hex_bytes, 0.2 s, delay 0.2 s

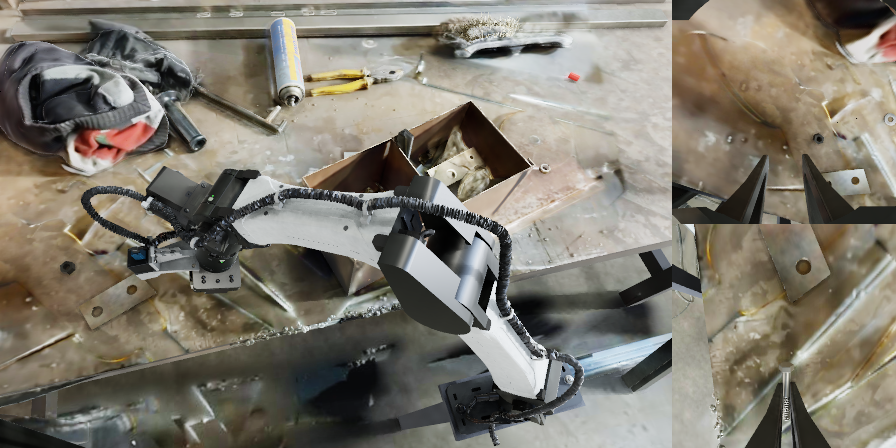R -181 661 235, -34 94 -9, -20 2 98, 8. L -487 581 227, -24 88 41, 86 -1 51, 36. Camera 700, 3 89 46, 100 -4 0

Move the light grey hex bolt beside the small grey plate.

8097FC8378037F97F0FAD7F78008048008008009D0
